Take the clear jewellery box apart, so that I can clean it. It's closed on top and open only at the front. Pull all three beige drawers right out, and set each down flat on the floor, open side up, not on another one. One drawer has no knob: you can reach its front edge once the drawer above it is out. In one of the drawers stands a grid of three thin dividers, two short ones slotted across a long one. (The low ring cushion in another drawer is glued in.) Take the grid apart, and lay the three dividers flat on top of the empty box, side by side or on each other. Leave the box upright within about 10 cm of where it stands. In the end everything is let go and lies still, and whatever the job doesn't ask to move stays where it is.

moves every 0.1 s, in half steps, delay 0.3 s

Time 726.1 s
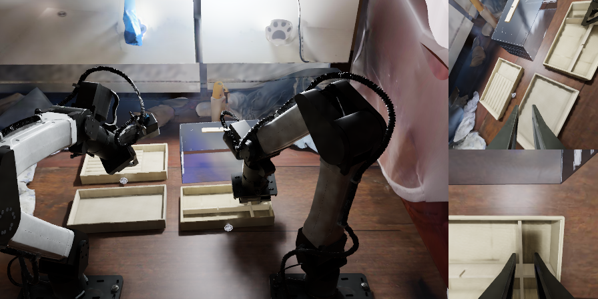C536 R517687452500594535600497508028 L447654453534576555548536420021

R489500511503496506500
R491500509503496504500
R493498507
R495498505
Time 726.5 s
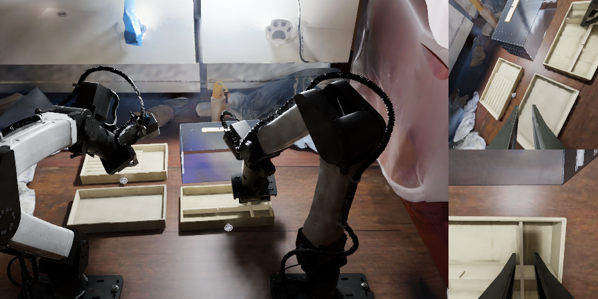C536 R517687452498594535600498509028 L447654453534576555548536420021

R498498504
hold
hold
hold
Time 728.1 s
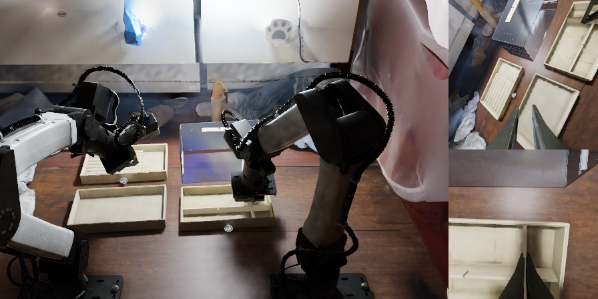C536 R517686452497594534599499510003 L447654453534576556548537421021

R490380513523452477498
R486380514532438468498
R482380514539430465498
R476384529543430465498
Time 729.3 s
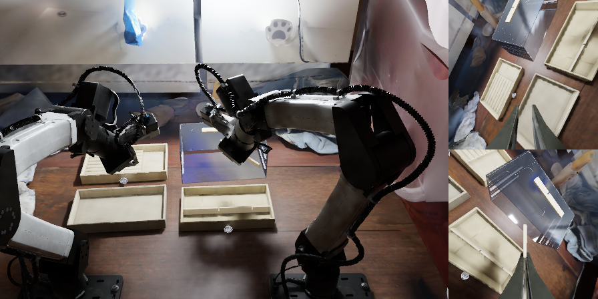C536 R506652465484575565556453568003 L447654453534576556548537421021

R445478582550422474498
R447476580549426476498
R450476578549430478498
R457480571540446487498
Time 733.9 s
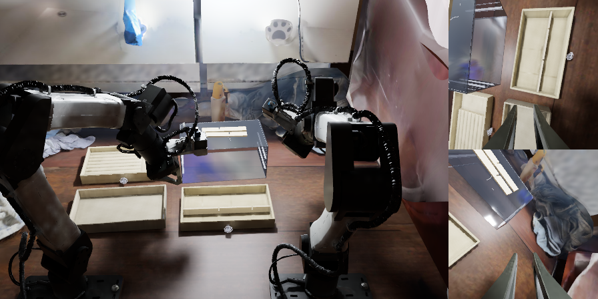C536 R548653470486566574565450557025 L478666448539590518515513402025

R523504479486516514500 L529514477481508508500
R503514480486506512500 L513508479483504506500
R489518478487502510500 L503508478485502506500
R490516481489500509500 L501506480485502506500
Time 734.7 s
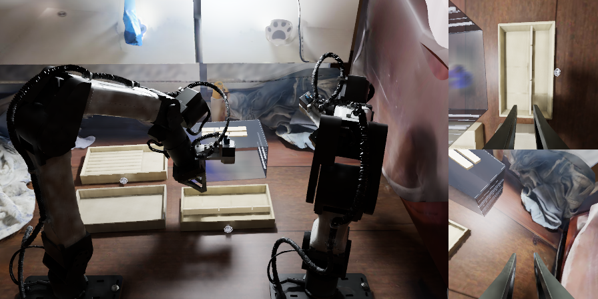C536 R560652468494570571581462545027 L488669446538592505505504400025

R497502496 L500504488494500503500
L499502496
hold
hold
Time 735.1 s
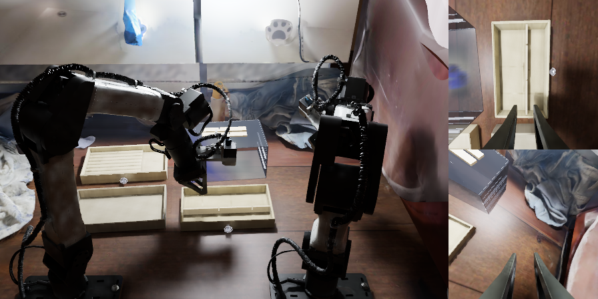C536 R560654466492573568582466546027 L489670444536593501504499400025

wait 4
L515506508502498498500
L528512514504498497500
L551530515504498497500
L573540515507500495500
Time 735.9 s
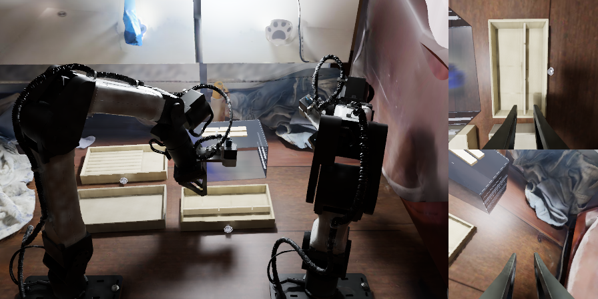C536 R560654465492573568582466546027 L489670444536593500504498400025

L576546518509500493500
L572544521511500493500
L553538525511498493500
L541534525513500494500
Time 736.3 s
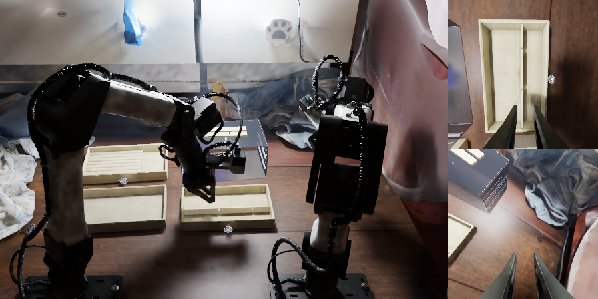C536 R560654465492573568582466546027 L496677442535594496503495400025

L524534521511498495500
L510538513508500499500
L503530508508500501500
L499524506506500503500
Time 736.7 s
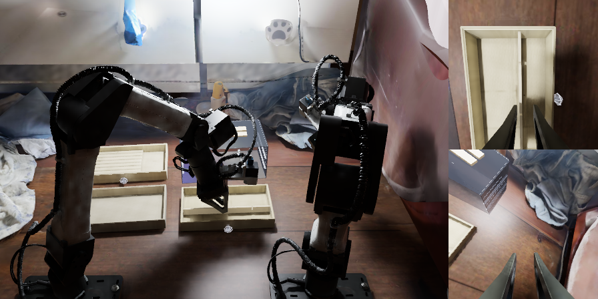C536 R560654465492573568582466546027 L502684443536593496503495400025

L496518503506500503500
L496518503506500503500
L496518503506500503500
L496518503506500503500
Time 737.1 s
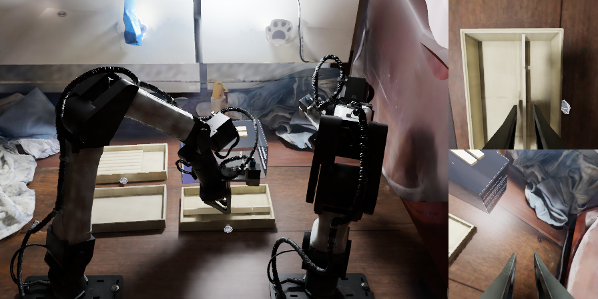C536 R560654466492573568582466546027 L503685444537593497503496400025

L496516501
L496512501
L498504502
hold
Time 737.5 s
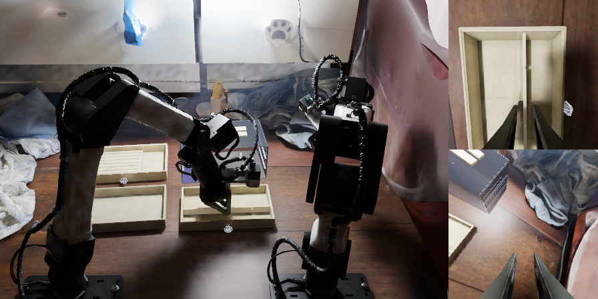C536 R560654466492573568582466546027 L502687444536593498503497400025

hold
hold
hold
hold
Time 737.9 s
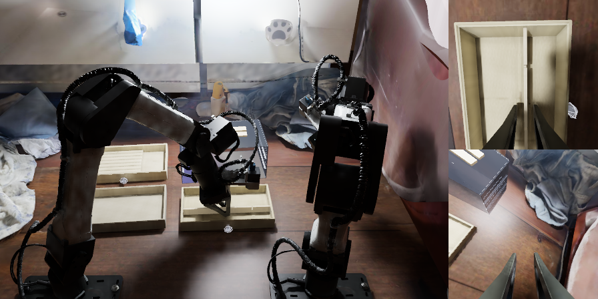C536 R560654466492573568582466546027 L502688445536593499503498400025

L496500498498500500475
L495502495498500502475
L493488491496500503492
L489474489495500505500
L485452490495498507500
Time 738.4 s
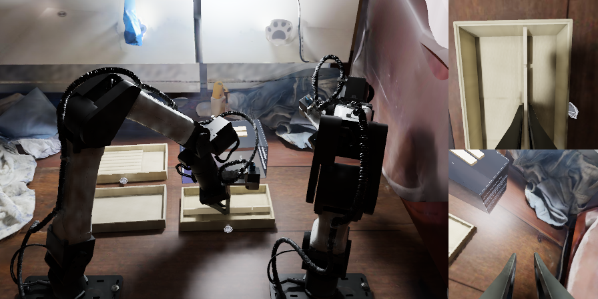C536 R560654466492573568582466546027 L502688445536593499503498400003

L485430494497498508500
L485390506513496508498
L487356521531496506498
L497322538554496503498
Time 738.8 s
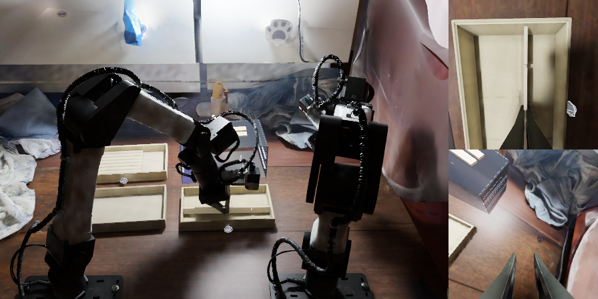C536 R560653466492573568582466546027 L501687444533594498503497400003

L506306551569496499498
L510330582579496496498
L508356608588496493498
L502398641591494495498
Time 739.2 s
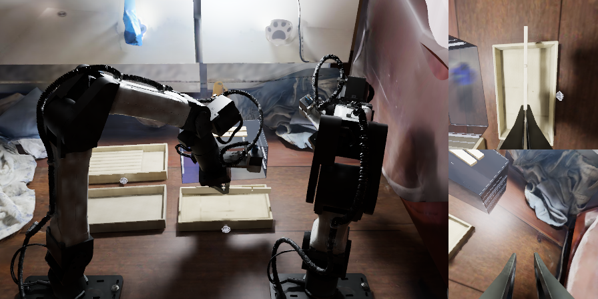C536 R560653466493573568582466546027 L503666448533593517502517402003

L506416662598494492498
L496438659590494493498
L489452652581492494498
L495474622561492496498
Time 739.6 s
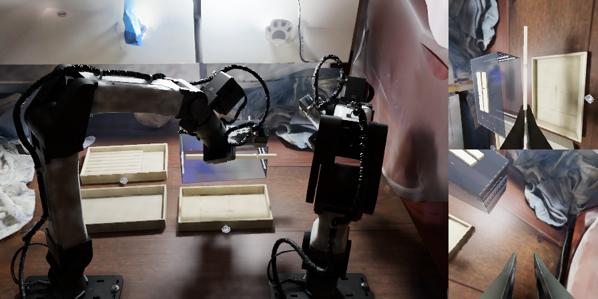C536 R560653466493573568582466546027 L505655459533582546501548412003

L496496594543494495498
L496512562527496497498
L490520543514496498498
L494504533511496495498
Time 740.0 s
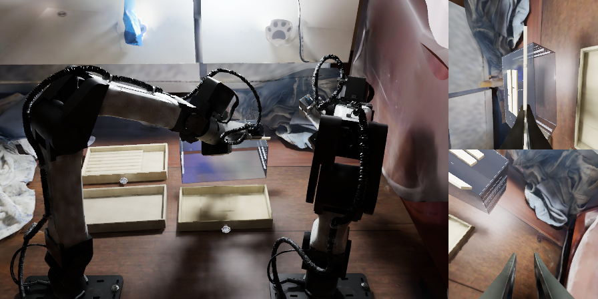C536 R560653466493573568582466546027 L502657478532564570501573432003

L496488528511496495498
L495486522508496497498
L494486519508496497498
L494486519508496497498
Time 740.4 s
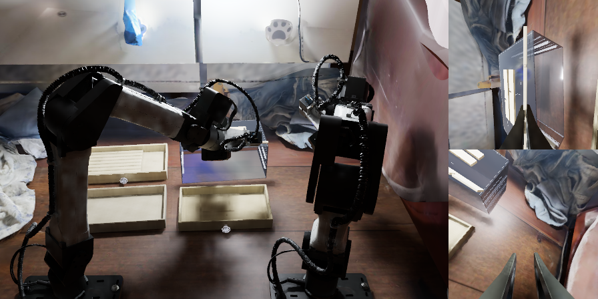C536 R560653466493573568582466546027 L502661481531562572501575434003

L494486519508496497498
L496486518506496497498
L497490512504496497498
L499492506
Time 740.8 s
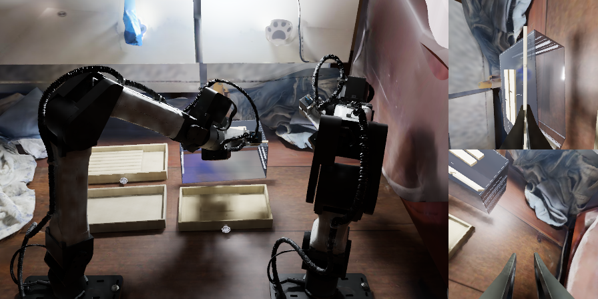C536 R560653466493573568582466546027 L502661482531561573501576435003

L502494502
hold
hold
hold
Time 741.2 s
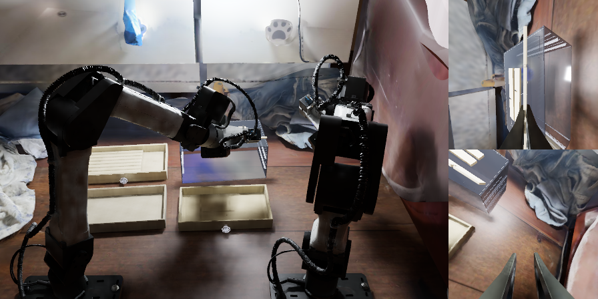C536 R560653466493573568582466546027 L501660484531560574503577437003

L502504500
L502510502
L502510500500500500514
L498510498500500500508
L496506498
L496504498
L496500485498498500500
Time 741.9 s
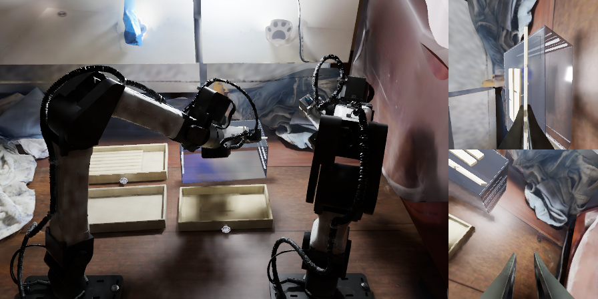C536 R560653466493573568582466546027 L502660484531559575503578437013

L496498471
L496498455498496502500
L492496438496496503500
L484482419493498505512
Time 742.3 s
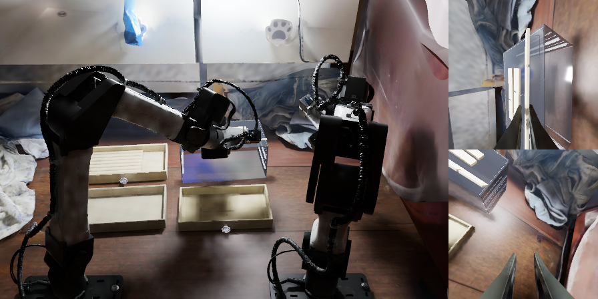C536 R560653466493573568582466546027 L501661484530559575504578438011

L475470408491498505512
L468454403491498505519
L468446405494498503513
L476446420496500501513
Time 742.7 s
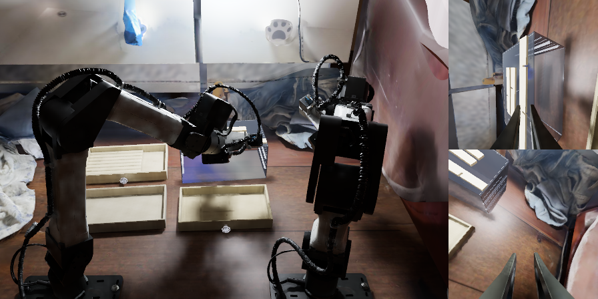C536 R560653466493573568582466546027 L501659476529558576504578438022

L482456437498502500506
L483480458
L483496472496500503500
L483502478493498505500
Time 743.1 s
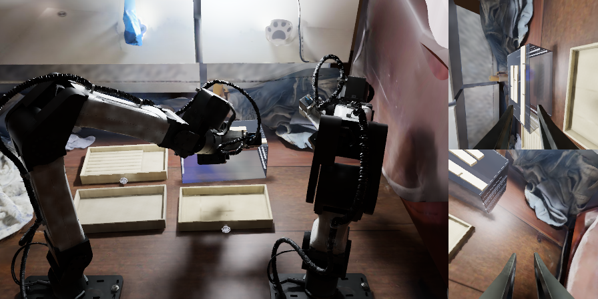C536 R560653466493573568582466546027 L500650466531557576504579439039

L484498480496500503500
L488496480
L490494483
L492494485
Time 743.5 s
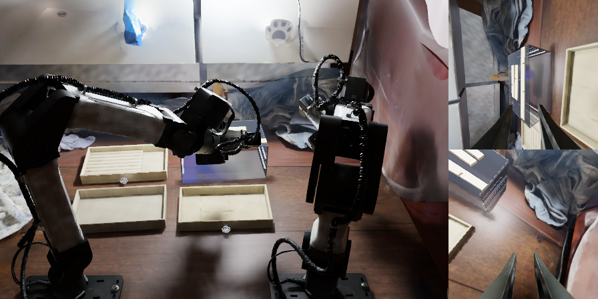C536 R560653466493573568582466546027 L499649464531558576504579438040

L493496489
L495500493
L498504498
L500502500
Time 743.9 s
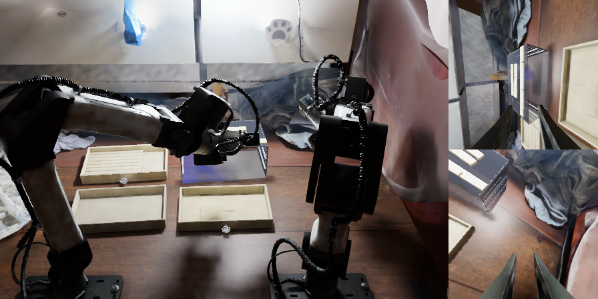C536 R560653466493573568582466546027 L498648462531559575504578438040

hold
hold
hold
hold
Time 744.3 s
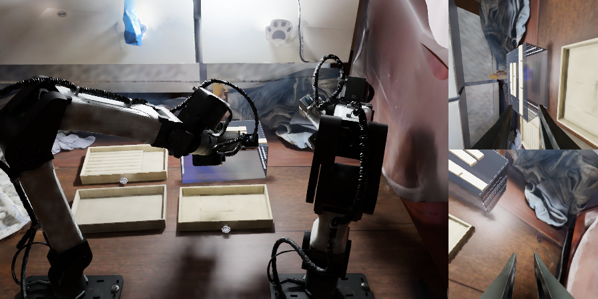C536 R560653466493573568582466546027 L498649461530559575503578437040

hold
hold
hold
hold
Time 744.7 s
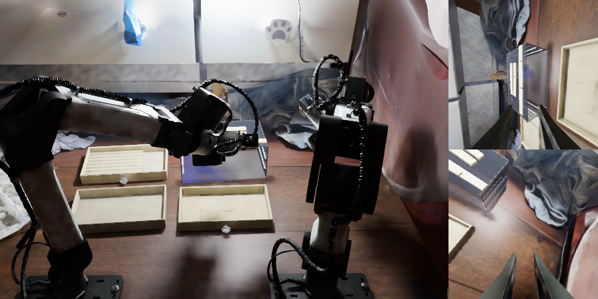C536 R560653466493573568582466546027 L498649461530559575503578437040

hold
hold
hold
hold
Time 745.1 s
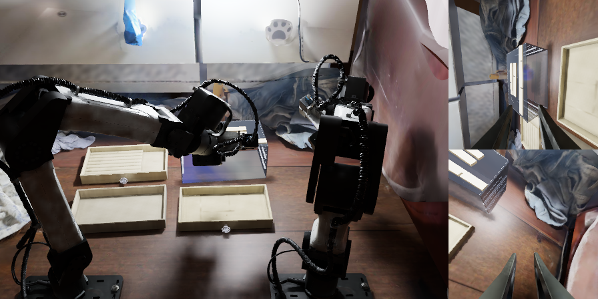C536 R560653466493573568582466546027 L498649461530559575503578437040

done
